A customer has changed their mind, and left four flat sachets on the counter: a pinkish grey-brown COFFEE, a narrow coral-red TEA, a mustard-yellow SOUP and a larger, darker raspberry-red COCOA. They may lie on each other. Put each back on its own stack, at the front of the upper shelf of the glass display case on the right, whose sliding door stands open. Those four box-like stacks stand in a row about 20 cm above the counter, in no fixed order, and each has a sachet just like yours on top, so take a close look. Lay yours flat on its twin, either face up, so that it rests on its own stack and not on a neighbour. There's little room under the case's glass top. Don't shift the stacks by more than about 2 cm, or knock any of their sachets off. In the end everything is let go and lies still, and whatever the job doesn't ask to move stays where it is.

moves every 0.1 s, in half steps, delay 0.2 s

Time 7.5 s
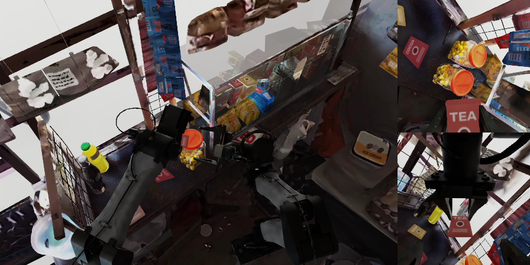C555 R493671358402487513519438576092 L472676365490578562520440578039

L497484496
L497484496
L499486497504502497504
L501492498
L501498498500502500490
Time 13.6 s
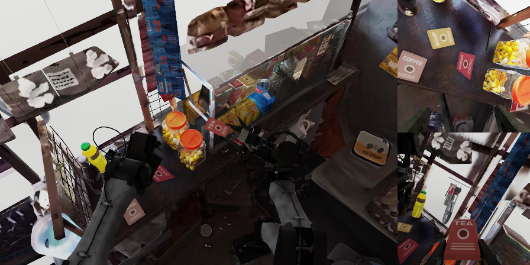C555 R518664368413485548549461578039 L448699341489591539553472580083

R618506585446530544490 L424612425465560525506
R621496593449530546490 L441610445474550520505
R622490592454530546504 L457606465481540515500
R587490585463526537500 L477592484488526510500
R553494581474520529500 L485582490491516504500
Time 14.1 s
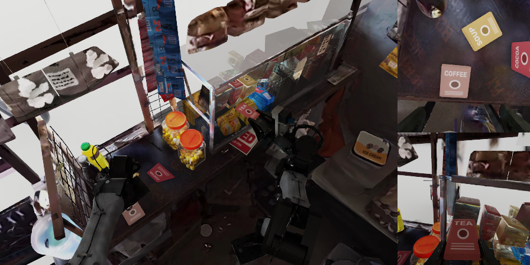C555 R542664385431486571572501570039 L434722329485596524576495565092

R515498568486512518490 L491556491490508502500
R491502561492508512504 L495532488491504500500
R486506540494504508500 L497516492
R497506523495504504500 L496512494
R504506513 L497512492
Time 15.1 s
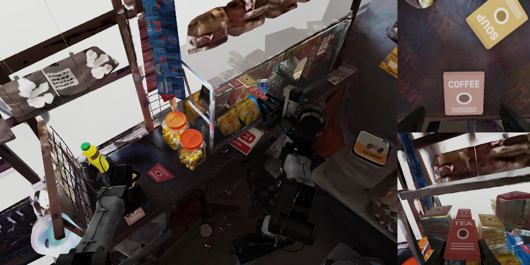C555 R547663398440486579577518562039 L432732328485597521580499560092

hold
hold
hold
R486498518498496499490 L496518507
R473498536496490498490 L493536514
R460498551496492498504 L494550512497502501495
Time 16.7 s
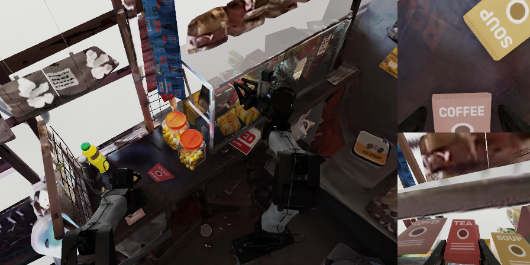C555 R529666419436490576573521565039 L430743332485596522581499559088

L502506496
L502506496
L502506496
L502506496
L503506495
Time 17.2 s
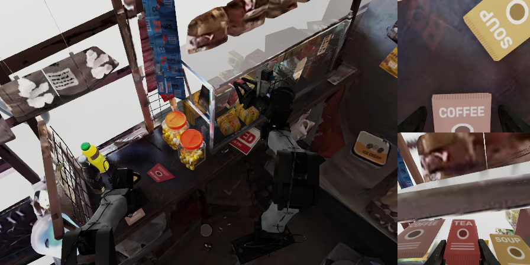C555 R529666420437489577574520564039 L430743332485596523581499559088

L502504496
L502506496
L502506496
L502504496
L503506495
R500500500500500500514 L502506496496500498471
R500500500500500500512 L502506496496500498471
R500500500500500500506 L505504498497500496486
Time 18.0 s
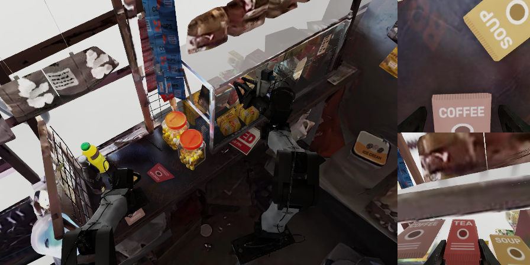C555 R529666420437489577574520564042 L430743331483596522581500559074

L506504496497500496493
L506504496497500496493
L506504496497500496493
R512496486 L506504496
R523492473 L505504498
R542494449 L506478496
R557494424 L508454497
R556502396501494494500 L518416514508492493490
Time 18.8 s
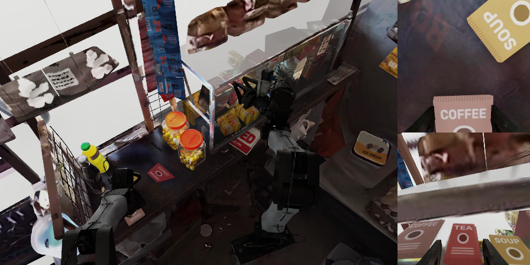C555 R531665419437488577575519564050 L430743331484596522581501559066

R541508380503490490500 L526380542522484491490
R484514368510480476500 L541344577540470484490
R434518365519474463500 L559330591547460479490
R402522367529472452500 L572330588547452475490
R391524370536470447500 L578332585547448470490
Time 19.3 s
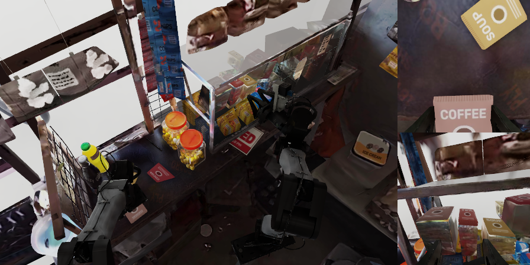C555 R538664398435490575575509566050 L436727334491597521576493565066

R397528377543468450507 L580334581547446470490
R405528382548466455507 L582336578547444470490
R415536389550458465517 L585342575545444474490
R421540395549450474513 L583352574543442477490
R429546401549440483524 L579360574542442479490
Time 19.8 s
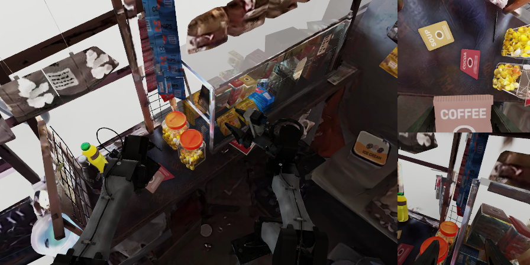C555 R516664374418492556556468577062 L454699350499590543553464577066

R432554400545432487518 L573360573542440479490
R430560426521442490515 L553378559538446483490
R424566455494454490507 L535396545533454488490
R430542478489474495500 L509426522524466492490
R438522493497488496500 L496444512518476496490
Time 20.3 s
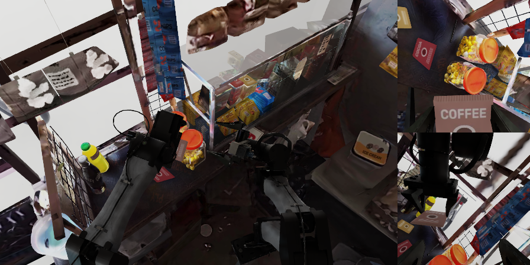C555 R501668359403485518523438575092 L472680363495581558528445579066

R464508504 L490456502514484498490
R486496509506506501500 L493460501513490500490
R500496509504508502500 L496460500512492499490
R501498507 L496462500512494499490
R502498505 L496466500512496499490
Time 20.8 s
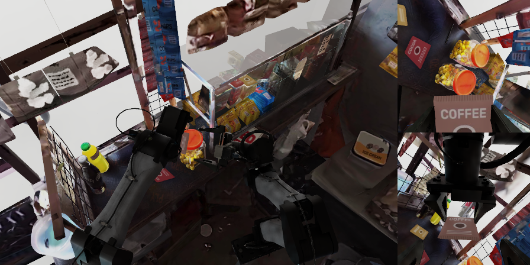C555 R493671357401487511517438576092 L472677365491579561521442579066

L496478498507496499490
L499480497505498498490
L499480497
L497488496
L498492495
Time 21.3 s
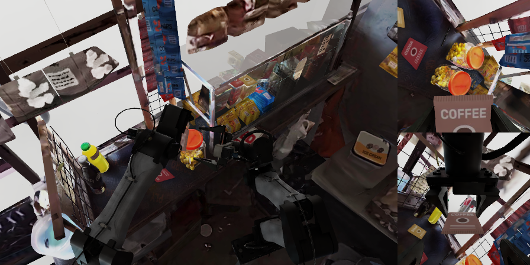C555 R493671358402487513519438576092 L472674365490577563519439577066

L497494496
hold
hold
hold
hold
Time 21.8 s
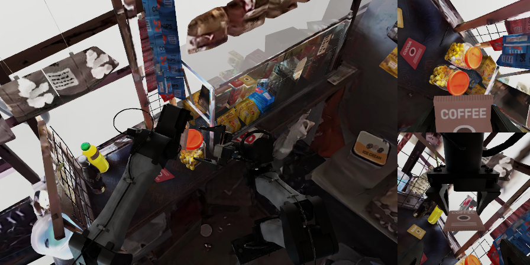C555 R493671358402487513519438576092 L471673365490576564518438577066

R487498507497498496500
R475496514493498492500
R467490517501498494500
R465486516510500498500
R465496516509502500500
R462506517
R467510512
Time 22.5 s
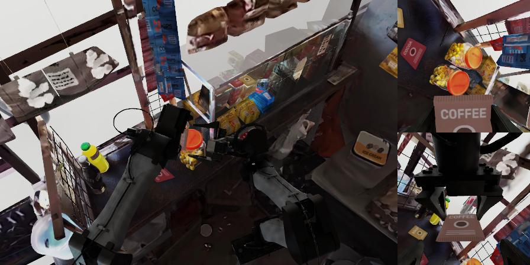C555 R487669360401490512515440578092 L471673365490576564518438577066

R470508510
R482508509
R489506508
R495504506
R494504504
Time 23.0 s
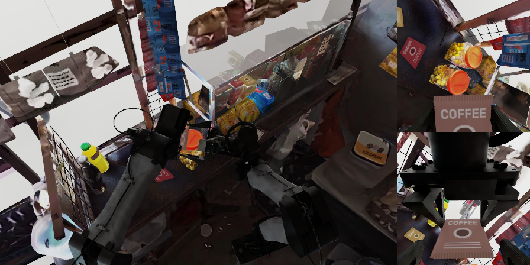C555 R483670361401490513516439578092 L472673365490576564518438577066

R494504504
R495504502
R496504503
hold
hold
